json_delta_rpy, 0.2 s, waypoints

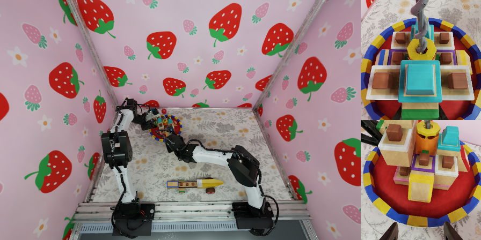R 365 123 130, 78 32 -54, 40 -91 5, 49. L 460 228 155, 23 -67 -70, -95 -30 -2, 31. Camera -114 86 904, 63 -2 -78, -2 -100 2

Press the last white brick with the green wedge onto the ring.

{"right": {"position": {"x": 0.1, "y": 0.1, "z": -0.3}, "rotation": {"roll": 0.2, "pitch": -0.2, "yaw": -0.5}, "grip": 0.54}, "left": {"position": {"x": 0.2, "y": -2.4, "z": -12.8}, "rotation": {"roll": -0.1, "pitch": 1.4, "yaw": -0.6}, "grip": 0.00}}
